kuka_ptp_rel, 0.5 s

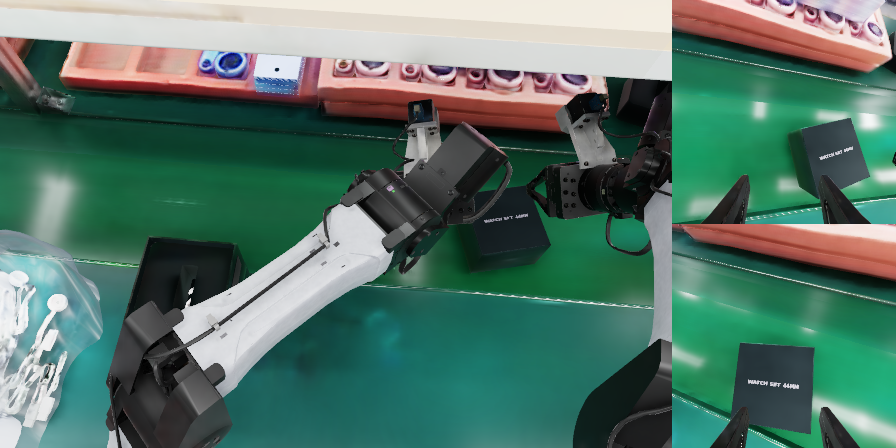R joints -17 115 103 -53 -25 -28, 481 -306 158, 49 30 -82, 31 -94 -15, 52. L joints -44 129 122 -43 -18 -45, 457 -145 175, 65 -21 -73, 1 -96 29, 51. Camera 85 -41 769, 45 4 -89, 9 -100 0

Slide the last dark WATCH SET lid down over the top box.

R: PTP_REL {A1 -4.22, A2 10.17, A3 9.15, A4 -1.66, A5 -2.80, A6 -5.07}
R: GRIP(52.3)
L: PTP_REL {A1 -0.74, A2 9.58, A3 8.82, A4 -3.00, A5 -0.13, A6 -1.54}
L: GRIP(51.1)
